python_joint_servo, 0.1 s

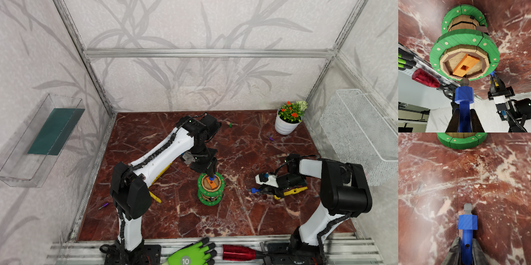R joints -9 101 46 -43 -45 -101, 245 -216 16, -1 72 -70, 100 0 -1, 12. L joints -40 109 106 -83 25 -100, 238 10 192, -21 -37 -90, 86 -51 1, 12. Camera -124 66 885, 63 -1 -78, -1 -100 1
right.servo_j([-0.152, 1.768, 0.798, -0.759, -0.784, -1.758])
right.gripper.move(0.012)
left.servo_j([-0.701, 1.902, 1.856, -1.443, 0.429, -1.751])
left.gripper.move(0.012)

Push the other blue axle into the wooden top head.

right.servo_j([-0.146, 1.766, 0.802, -0.747, -0.779, -1.748])
right.gripper.move(0.000)
left.gripper.move(0.000)
